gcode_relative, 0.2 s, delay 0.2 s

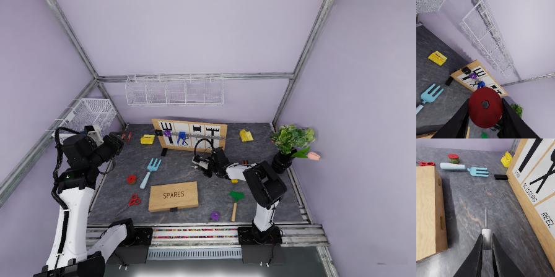R 336 -7 66, 30 78 -56, 95 -27 13, 14. L 316 284 371, 91 -30 -29, 6 -58 81, 47. Camera -120 -66 886, 63 0 -77, -1 -100 -1

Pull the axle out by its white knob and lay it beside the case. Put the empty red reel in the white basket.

T1 G91 G1 X-1.1 Y1.2 Z-15.8 A0.3 B1.2 C-0.2 S6.8
T2 G91 G1 X5.2 Y25.6 Z15.2 A4.1 B-0.5 C1.0 S40.1
